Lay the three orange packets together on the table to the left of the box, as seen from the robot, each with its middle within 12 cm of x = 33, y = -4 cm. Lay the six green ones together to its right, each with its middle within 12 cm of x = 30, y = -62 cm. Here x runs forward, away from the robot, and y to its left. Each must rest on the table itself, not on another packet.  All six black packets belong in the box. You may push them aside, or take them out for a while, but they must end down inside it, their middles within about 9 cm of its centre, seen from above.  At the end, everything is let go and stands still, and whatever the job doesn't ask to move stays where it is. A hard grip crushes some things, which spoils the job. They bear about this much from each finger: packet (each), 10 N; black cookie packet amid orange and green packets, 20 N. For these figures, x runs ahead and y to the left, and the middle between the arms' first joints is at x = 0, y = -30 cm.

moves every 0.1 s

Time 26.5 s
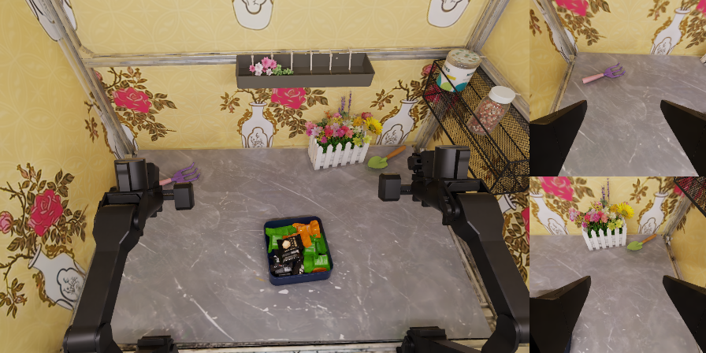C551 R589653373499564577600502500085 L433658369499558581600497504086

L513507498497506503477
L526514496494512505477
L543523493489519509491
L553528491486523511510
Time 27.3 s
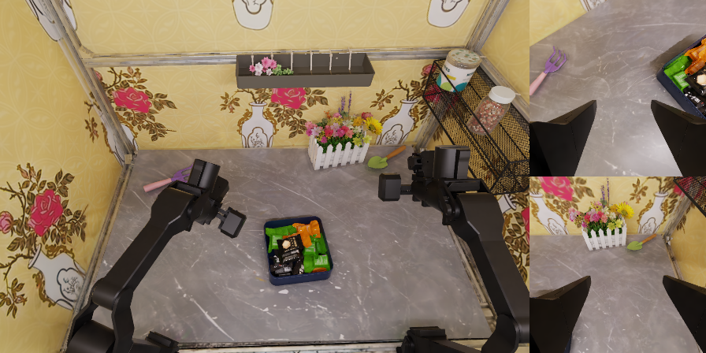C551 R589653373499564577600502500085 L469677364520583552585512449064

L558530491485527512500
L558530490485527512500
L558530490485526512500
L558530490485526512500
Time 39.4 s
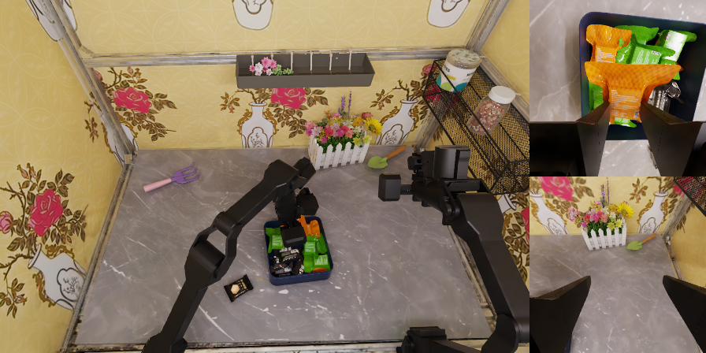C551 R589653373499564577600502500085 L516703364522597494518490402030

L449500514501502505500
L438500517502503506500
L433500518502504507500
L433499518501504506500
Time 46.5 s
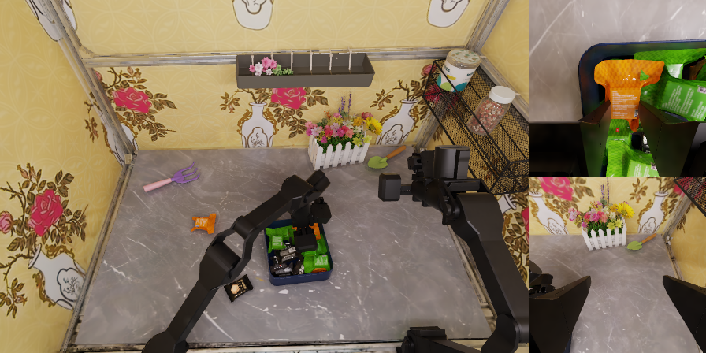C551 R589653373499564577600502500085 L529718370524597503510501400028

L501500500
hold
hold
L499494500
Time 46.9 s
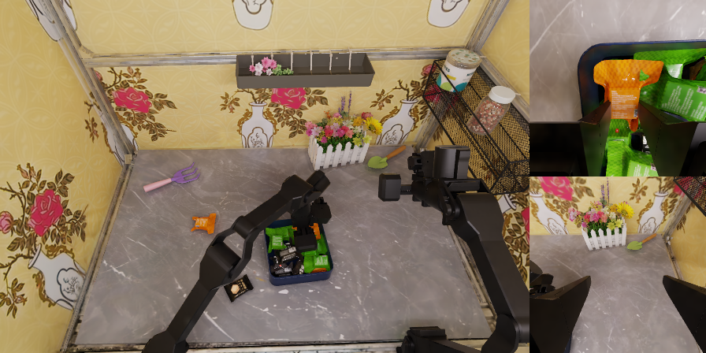C551 R589653373499564577600502500085 L529718370524597503510501400028

L498488500501500499500
L497478500502500498500
L497472499503500497500
L496466499503500497500
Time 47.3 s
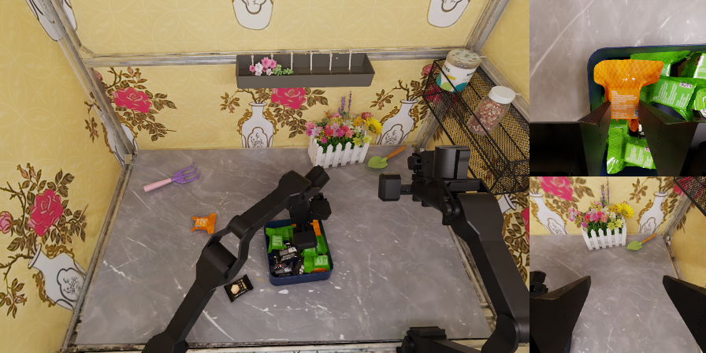C551 R589653373499564577600502500085 L528710370526596505510503401028

L495463499504500496500
L497475500503500497500
L500490500
hold
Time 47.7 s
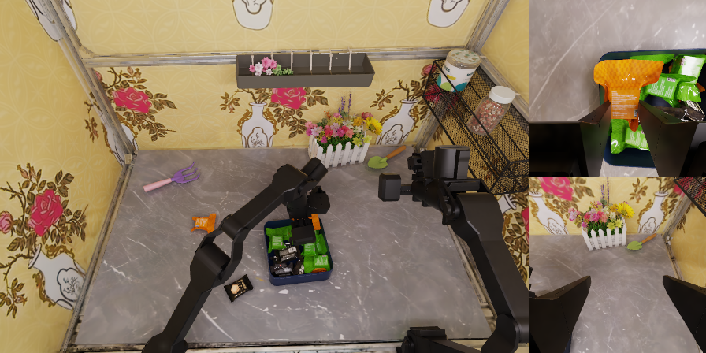C551 R589653373499564577600502500085 L527703370528596508510505401028

hold
hold
hold
L500498501
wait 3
L486500498499501501500
L471500497499500502500
L453501496498500504500
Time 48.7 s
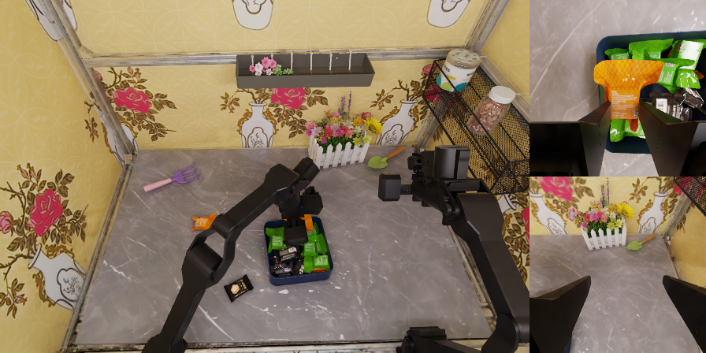C551 R589653373499564577600502500085 L520702369527596507510504401028

L442501493498501505500
L435501493498502505500
L435501493498501505500
L436500493499501505500
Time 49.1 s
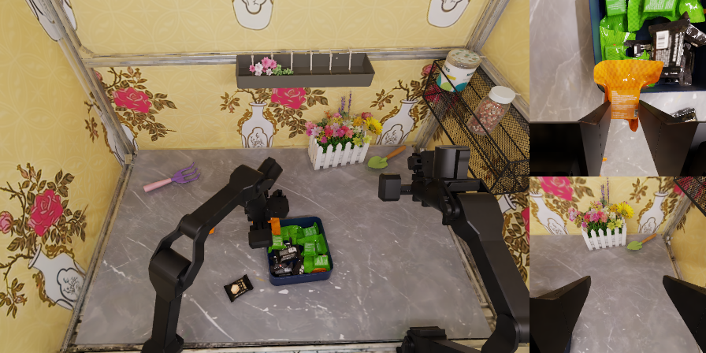C551 R589653373499564577600502500085 L495702366521598503508502400029

L435500492498501505500
L435500492498501505500
L435501492498501505500
L436505493498501505500
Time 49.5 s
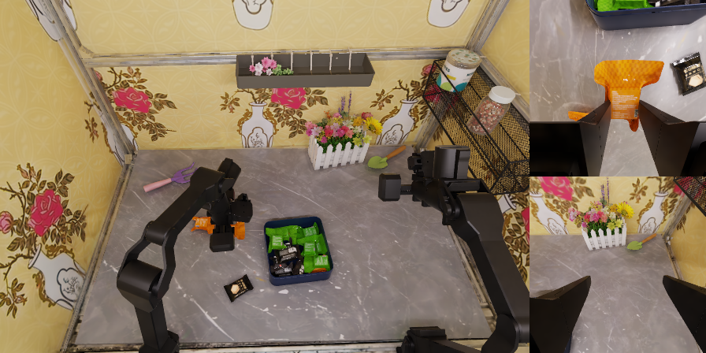C551 R589653373499564577600502500085 L469701363516599501506500400029

L436509492498501505500
L445525493498501505500
L455540495498501505500
L475544497498501504500
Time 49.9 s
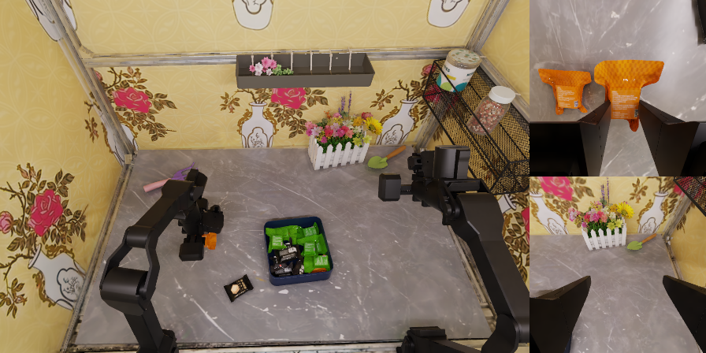C551 R589653373499564577600502500085 L449712360509600498505497400029

L488538499
L497527499
L498519499
L499509500
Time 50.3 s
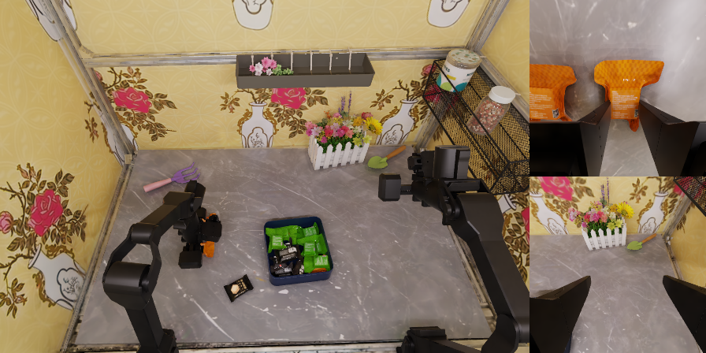C551 R589653373499564577600502500085 L447722359508600497505497400029

L500503500
hold
hold
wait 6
L500500500500500500515
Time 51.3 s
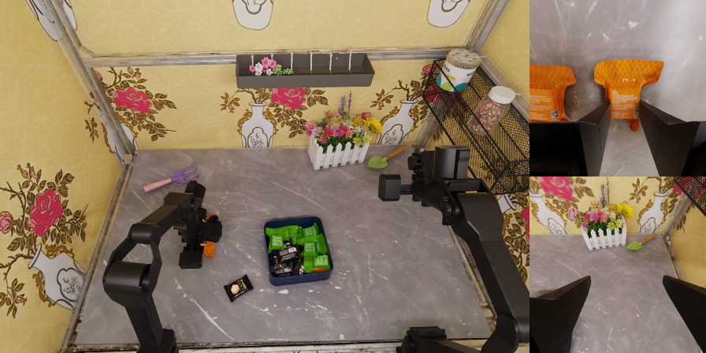C551 R589653373499564577600502500085 L447722359508600497505497400032

L500499500500500500515
L499499500500500500509
hold
hold
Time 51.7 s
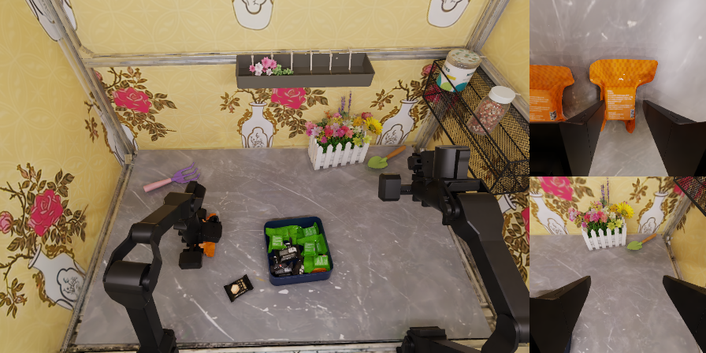C551 R589653373499564577600502500085 L447722359508600497505497400044

L501498500
hold
hold
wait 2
R490509498495500500460 L500484501
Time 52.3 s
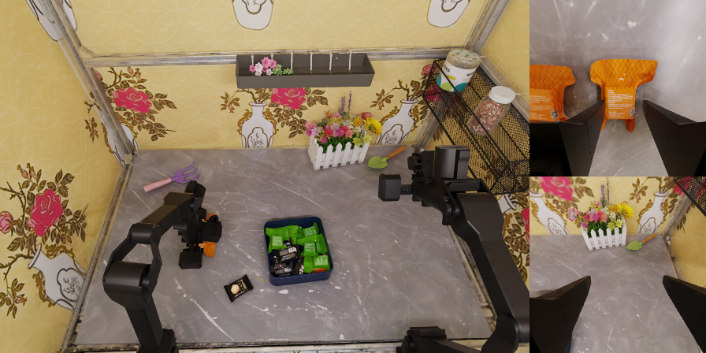C551 R589653373499564576600502500078 L447721360508600498505497400044

R480518495491500500460 L499469500
R467530492485500501470 L494450500
R459536490481501501492 L488440500
R454540489479501500509 L480451502
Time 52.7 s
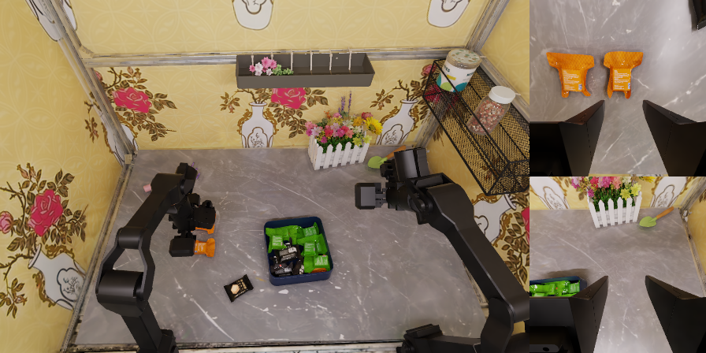C551 R575666370499579561600502499043 L443702360508600498505497400044

R454540489479500500500 L474469501
R454542488479500501500 L483487501
R454542488479501501500 L495496499
R453541489479501501500
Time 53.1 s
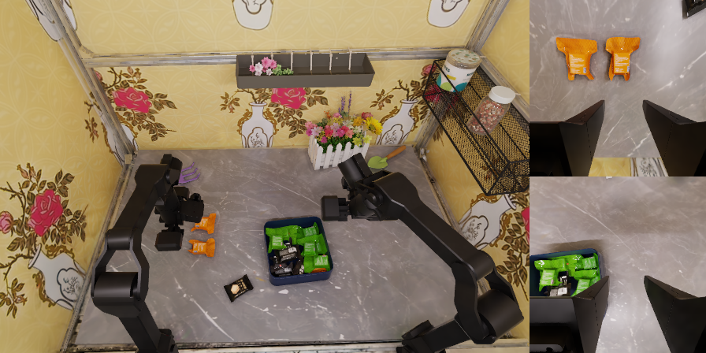C551 R557683364500594535600501497041 L438696361508600497504497400044

R453541488478500500500
R454539488479500500500
R454539488479500501500
R464530491484501501500
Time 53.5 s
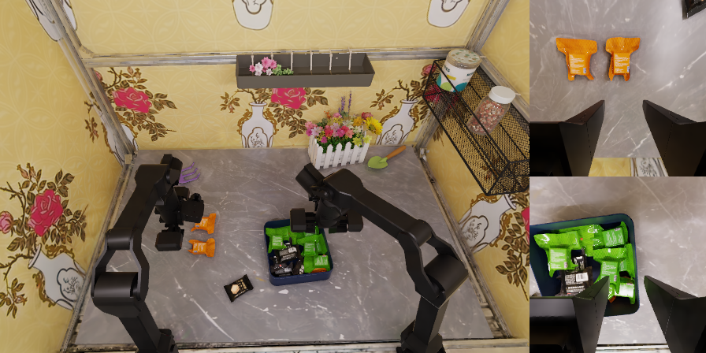C551 R538699359500600507600501497041 L438696360508600497504497400044

R472523494488500501500
R487511497494500500500
R496504499
hold
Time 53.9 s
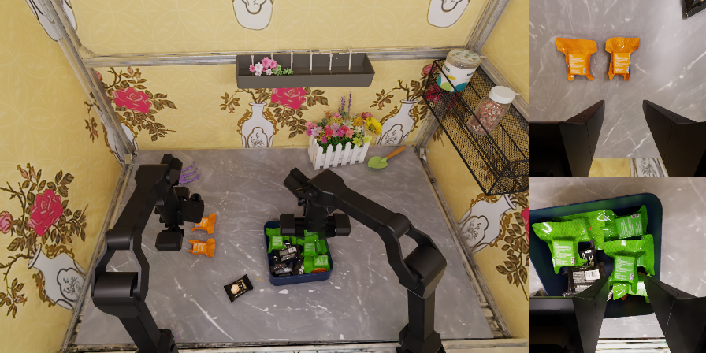C551 R534704357499600499600500496041 L438696360508600497504497400044

hold
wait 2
R499514499494500496500
R500529499488500492500
R500530498491500494500
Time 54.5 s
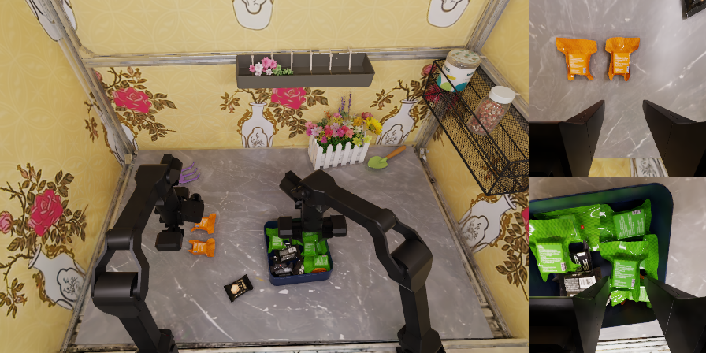C551 R534711357506599491600494496041 L438696360508600497504497400044

R501523498497500498500
R500517499
R500516498
R501508499
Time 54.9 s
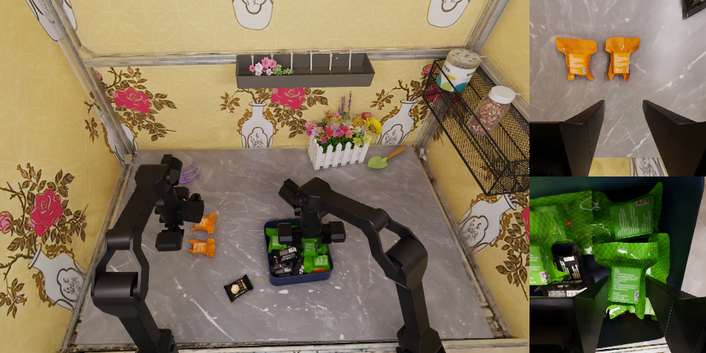C551 R534718356507599490600493496041 L438696360508600497504497400044

R500503499
hold
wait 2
R500500500500500500489
R500500500500500500489
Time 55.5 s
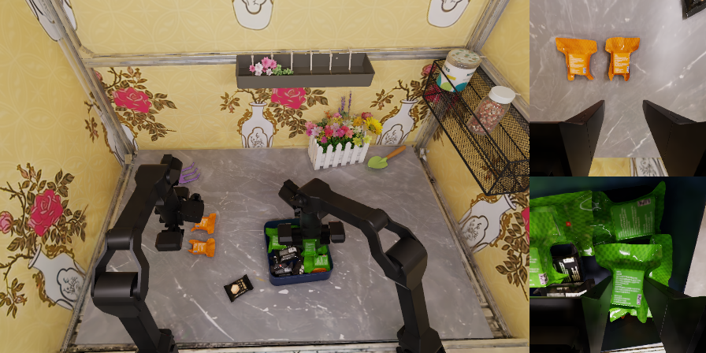C551 R534718356507599490600493496032 L438696360508600497504497400044

R500500500
hold
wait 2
R500495500
R499489501
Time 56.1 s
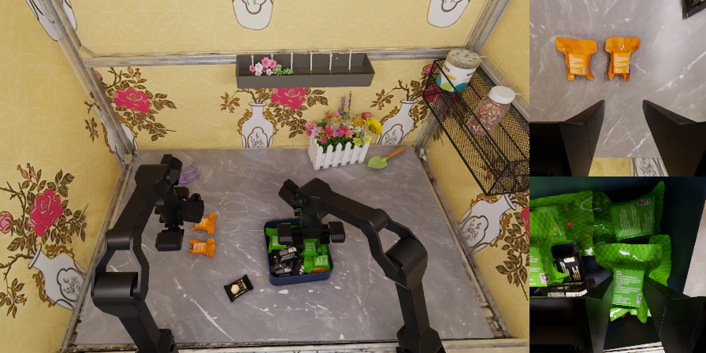C551 R534717356507599490600493496031 L438696360508600497504497400044

R498481502
R498477503
R498471503
R498468504
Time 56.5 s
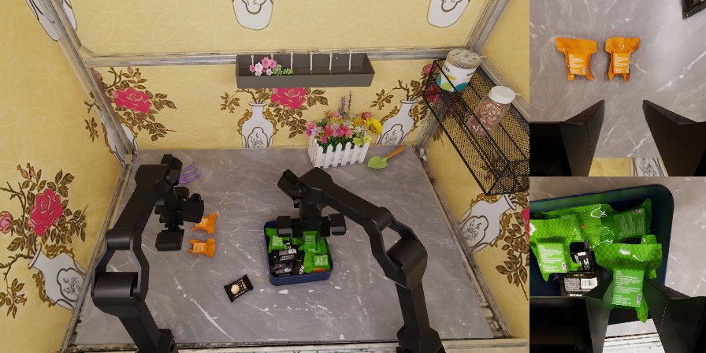C551 R533707358506599490600493496031 L438696360508600497504497400044

R499479503
R500494501
hold
hold
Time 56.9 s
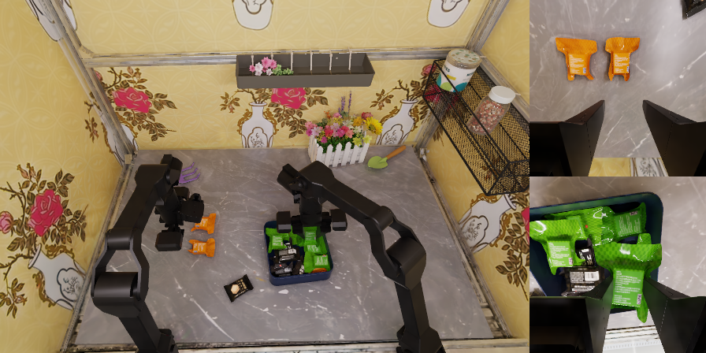C551 R533704358507599490600493496031 L438696360508600497504497400044

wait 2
R514500504501508499500
R528499509503516498500
R545500514505526497500
R557500517507533496500
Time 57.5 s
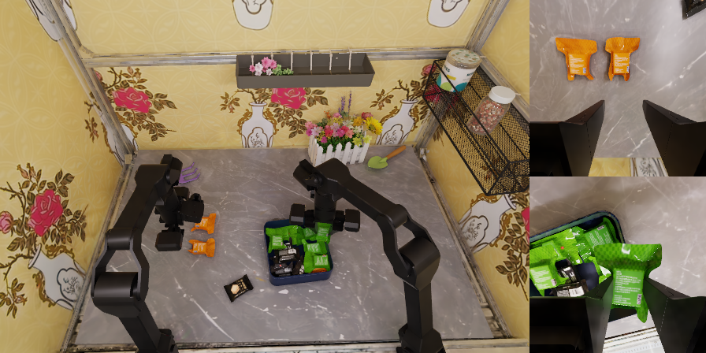C551 R546703362508599492595491471031 L438696360508600497504497400044

R563500518508537496500
R563500519508537495500
R564500519507537495500
R564500519508536495500
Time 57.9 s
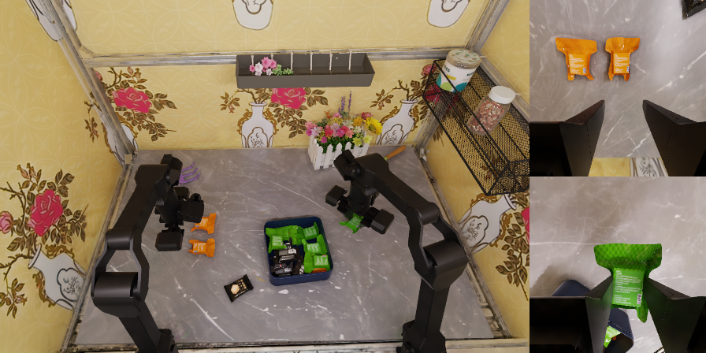C551 R573703369513599498567490427031 L438696360508600497504497400044

R563503519508536496500
R562506519508537496500
R555522516507537496500
R548537514507537495500
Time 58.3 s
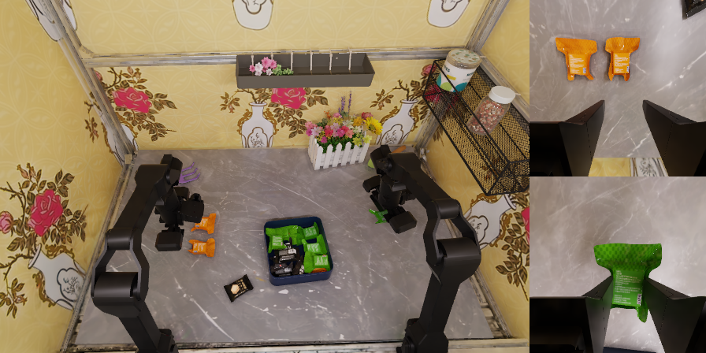C551 R596709375519598501522497402031 L438696360508600497504497400044

R528542509505527496500
R514539504504517498500
R503528501502507499500
R501518500
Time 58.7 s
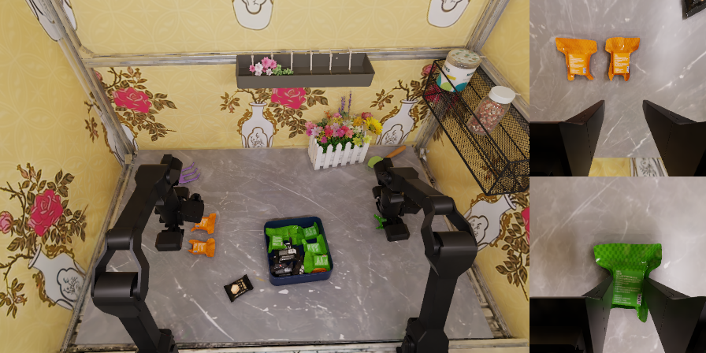C551 R602722376523597501500502400031 L438696360508600497504497400044

R501508501
R500503500
hold
hold
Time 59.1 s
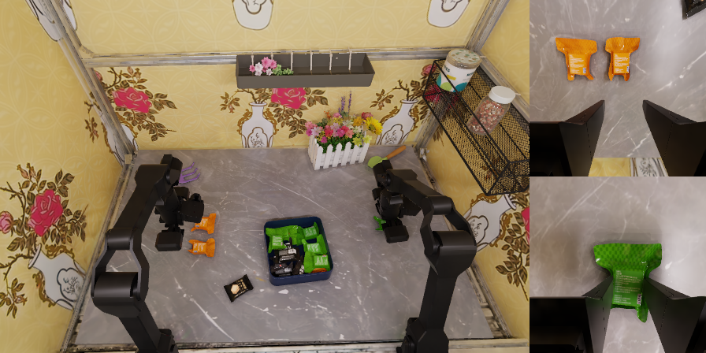C551 R602724375523597501500501400031 L438696360508600497504497400044

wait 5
R501499500500500500514
R500498500500500500514
R499498501500500500507
R500499501
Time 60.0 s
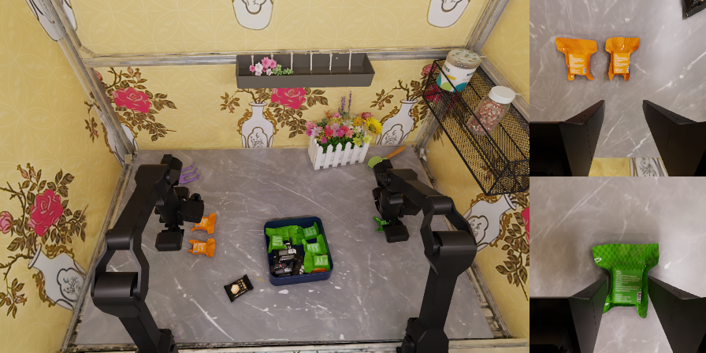C551 R602723375523597501500501400043 L438696360508600497504497400044

hold
hold
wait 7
R500485500
R500470500
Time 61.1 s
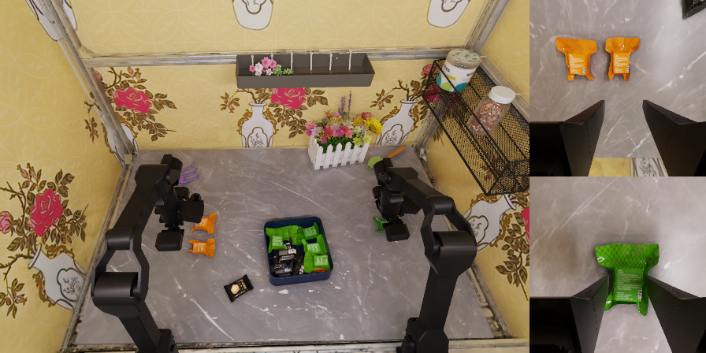C551 R602720376523597501500501400043 L438696360508600497504497400044

R489453499499489502500
R478445498498477503500
R458458494498470504500
R444474491498470504500
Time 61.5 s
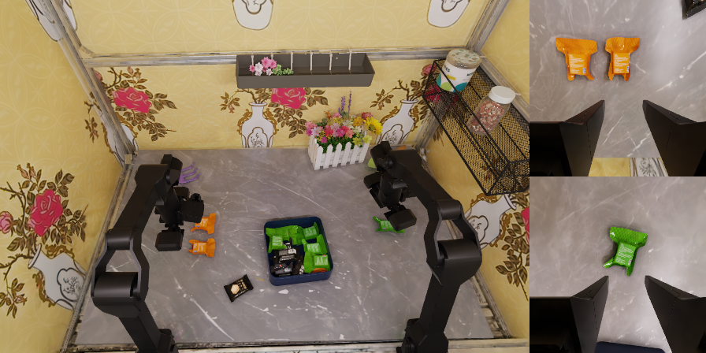C551 R590702375518598505530499405043 L438696360508600497504497400044

R435491490497470503500
R435498489497470503500
R434501489497470504500
R433501489497470504500
